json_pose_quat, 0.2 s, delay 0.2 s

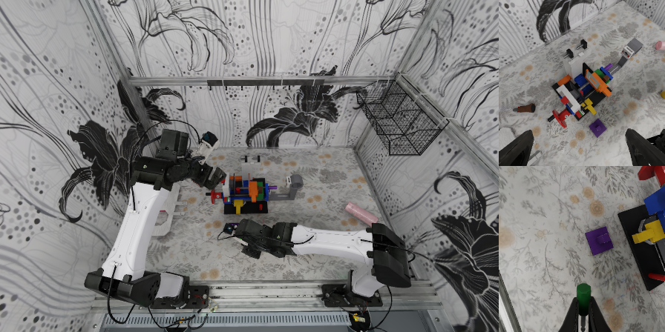R 161 73 126, 37 40 -84, 91 -36 22, 12. L 308 179 359, 55 -45 -70, -63 -77 0, 90. Camera -129 58 895, 64 0 -77, -1 -100 -1
{"right": {"position": [0.161, 0.073, 0.126], "rotation": [0.059, -0.777, -0.562, -0.278], "gripper": 0.012}, "left": {"position": [0.308, 0.179, 0.359], "rotation": [0.131, 0.869, -0.310, 0.362], "gripper": 0.090}}

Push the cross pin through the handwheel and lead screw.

{"right": {"position": [0.175, 0.033, 0.171], "rotation": [0.045, -0.711, -0.576, -0.401], "gripper": 0.000}, "left": {"position": [0.308, 0.179, 0.358], "rotation": [0.131, 0.869, -0.310, 0.363], "gripper": 0.091}}
